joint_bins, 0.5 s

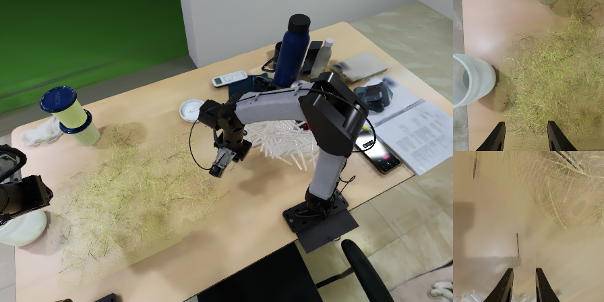R joints 33 100 63 -52 1 -93, 256 -189 39, 2 0 -100, 82 58 1, 26. L joints -11 69 68 -65 -4 -10, 265 308 202, 41 -1 -91, -1 -100 1, 46. Camera -107 -8 742, 48 -21 -85, -42 -91 -1

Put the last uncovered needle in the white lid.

129 127 124 130 128 127 72 128 128 128 128 128 128 128
